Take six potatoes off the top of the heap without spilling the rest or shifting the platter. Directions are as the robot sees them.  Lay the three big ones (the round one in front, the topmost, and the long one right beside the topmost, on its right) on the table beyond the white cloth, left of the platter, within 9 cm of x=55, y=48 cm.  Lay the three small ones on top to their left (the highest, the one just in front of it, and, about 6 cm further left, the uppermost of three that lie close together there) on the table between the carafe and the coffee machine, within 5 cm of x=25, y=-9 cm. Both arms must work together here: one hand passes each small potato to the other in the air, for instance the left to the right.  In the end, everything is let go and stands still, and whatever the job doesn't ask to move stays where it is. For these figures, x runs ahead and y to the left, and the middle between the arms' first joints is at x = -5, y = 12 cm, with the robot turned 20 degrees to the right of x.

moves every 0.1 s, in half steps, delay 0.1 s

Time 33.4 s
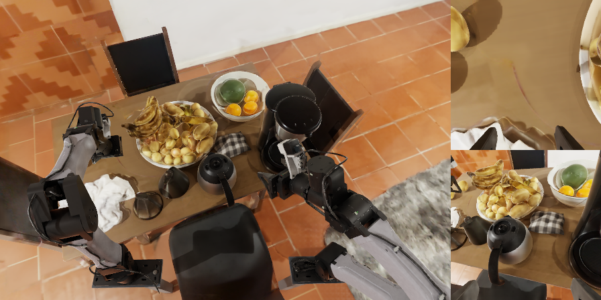C559 R525665338444547568581516556087 L396705374490593536598503519054

R431532524514484507491 L584464504506512507500
R430534527515482506491 L584464504506512507500
R429534525515480506500 L583462505508512507500
R426536521516476504495 L584456510512512507500
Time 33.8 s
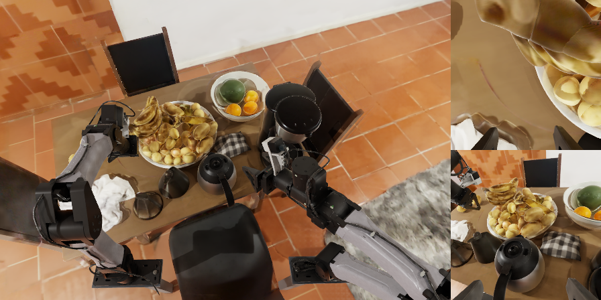C559 R514668344436535569576516563078 L411704374491593536599505510053

R424532521517474506495 L583452512512510507500
R422532520516474504500 L582448515512510507500
R421536518516472504495 L582444526515510506500
R419534517518472504495 L583444535518512504500
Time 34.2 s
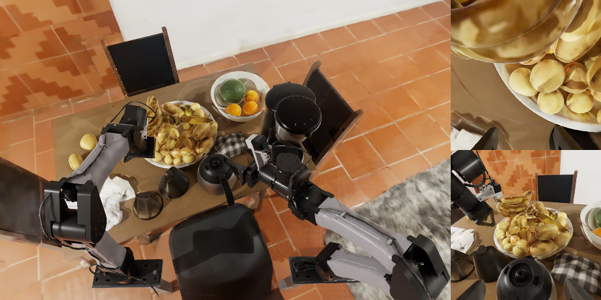C559 R502671351427522565568513572073 L425703373492593536600508502053

R420536515518472504500 L582454537513512505500
R423536512516474504495 L574468542509512505500
R430526510514476503495 L564476547509510505500
R439512509513478505500 L553476547509510505500
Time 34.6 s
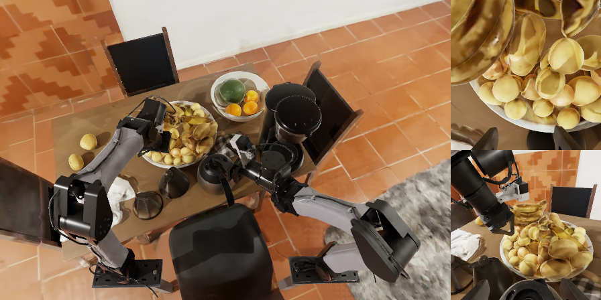C559 R490677356420513558559508580066 L438699377493591540599510494053

R445492510517480506500 L544476542507508503500
R452486508515482506500 L537476537507508503500
R458488504513486505500 L531478533507506503500
R464488504511488504500 L527478529507506503500
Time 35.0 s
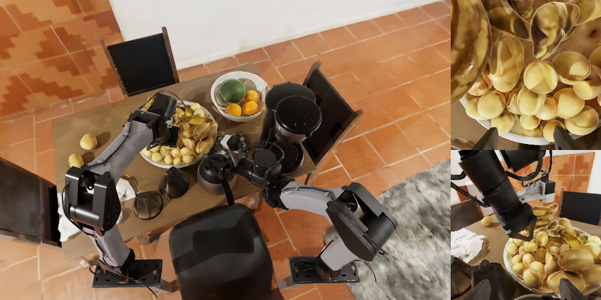C559 R483679359415509552553505585065 L443698382494591541599511490053

R467488503511490504500 L526478529507506503500
R469488503511490506500 L524480528507506503500
R470488501511490506500 L522480527507506503500
R470490501509490503500 L522480527507508503500
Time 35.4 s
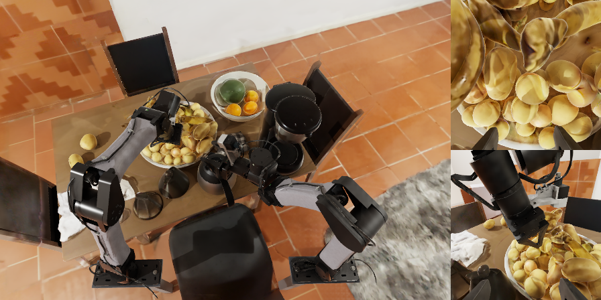C559 R480680360413505550550504587065 L446698385494591541599511489053

R474490501507492503500 L521480525507506503500
R479486499507494503500 L519480518506506502500
R482484496506494502500 L514482514505506504500
R484484496506496502500 L514480514506506502500
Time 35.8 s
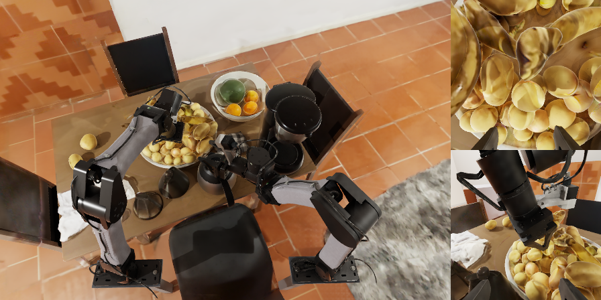C559 R478680361412504548548503588065 L447698387494591541599511489053

R484484496506496502500 L514482514507506503500
R486486497506496502500 L512482513506506502500
R490490498 L511484511506506502500
R494496500 L505488508
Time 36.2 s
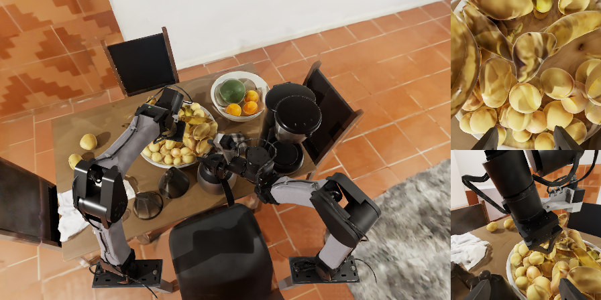C559 R477679360412503547547502588065 L448696388495590543599512488053

R496498499 L501496503
hold
hold
hold
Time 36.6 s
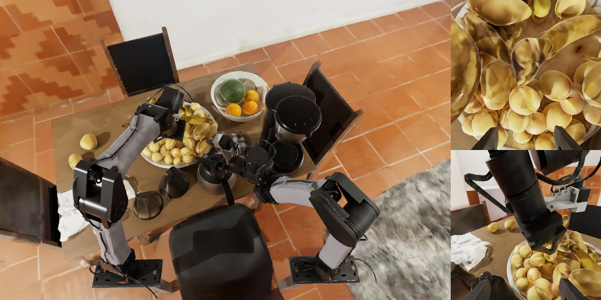C559 R477679360411502546546501589065 L448696388494590544598513486053

hold
L498514510
L496528518
L494530511
L492538505495498502500
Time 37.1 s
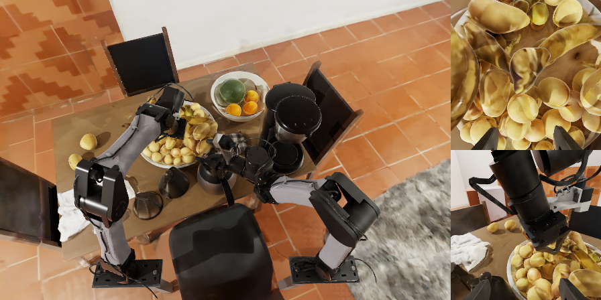C559 R476678360411502546546501589065 L449696390495589546598512486053

L490540505495498502500
L490544505493498502500
L488540498493498502500
L486536497493498502500
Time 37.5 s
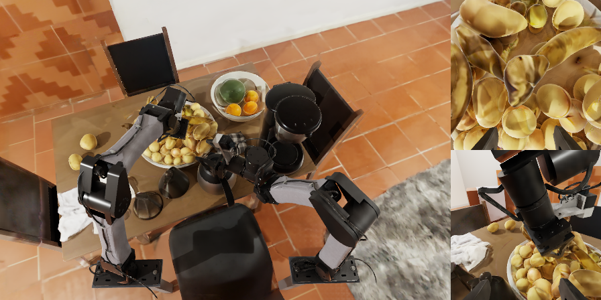C559 R476678360411502546546501589065 L450699393495588547598513486053

L486534497493498502500
L484540496493498502500
L484542496493498502500
L483540494491498501500
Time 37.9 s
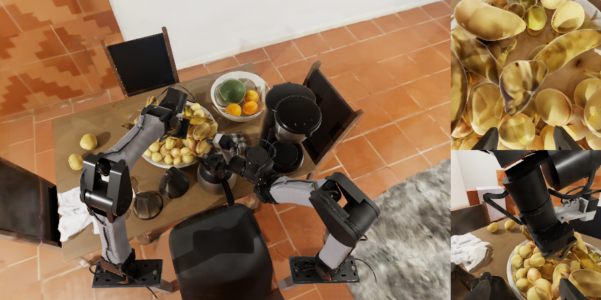C559 R476678360411502546546501589065 L451701395496588548598513485053

L482542491490498503500
L482538491491498501500
L483532489491498501500
L484532486491498501500
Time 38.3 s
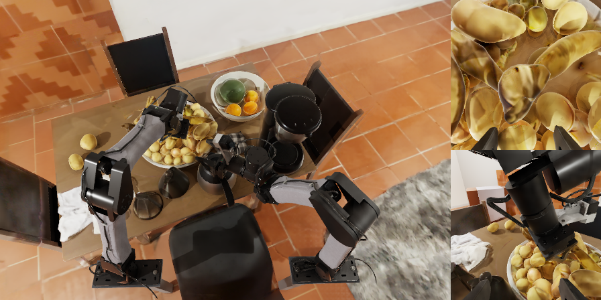C559 R476678360411502546546501589065 L450702395496588548598513485053

L486532486491498501500
L486530486491498501500
L486530486491496501500
L487524489492498499500
L492516493
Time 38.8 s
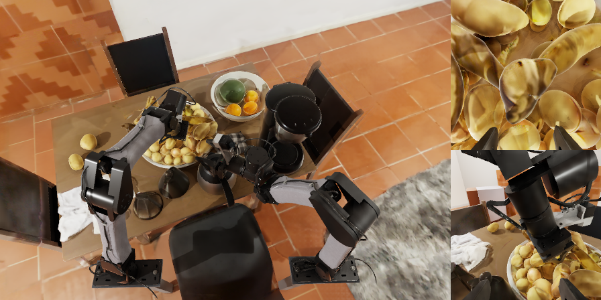C559 R476678360411502546546501589065 L449705394494589546598514486053

L498506495
L503502497
L505502498
L503500497
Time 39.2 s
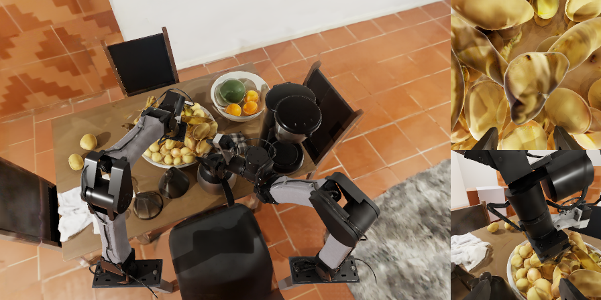C559 R476678360411502546546501589065 L448706394494589544598513486053

hold
hold
hold
hold
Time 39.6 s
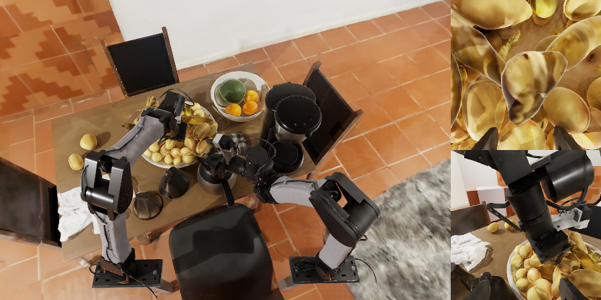C559 R476678360411502546546501589065 L448706394495590544598513486053

L500500500499500502460
L500498500499500502460
L502498501502500501465
L503498503502500501465
